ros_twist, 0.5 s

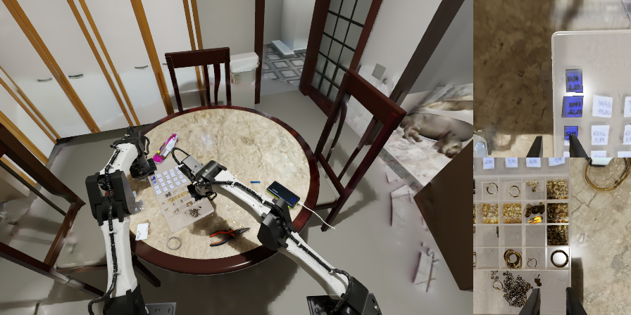R 399 145 76, 36 23 -90, 49 -87 -2, 22. L 520 402 41, 17 10 -98, 48 -88 0, 22. Camera -96 6 799, 69 -1 -72, -4 -100 -2

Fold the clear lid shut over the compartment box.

right_twist: {linear: {x: -0.016, y: -0.036, z: -0.022}, angular: {x: -0.06, y: 0.09, z: 0.00}}
right_gripper: {position: 0.022}
left_twist: {linear: {x: 0.000, y: 0.000, z: 0.000}, angular: {x: 0.00, y: 0.00, z: 0.00}}
left_gripper: {position: 0.023}
